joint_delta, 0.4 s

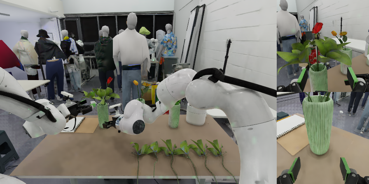R joints 25 35 23 -95 -151 157 145, 586 169 88, 75 56 -35, 60 -80 0, 83. L joints -14 -18 13 -154 -138 123 157, 551 271 241, 80 -59 6, -59 -81 0, 82. Camera -304 -32 606, 94 1 -33, 1 -100 -1

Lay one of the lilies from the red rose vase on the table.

R509554496572515516467499 L500500500500500500500501
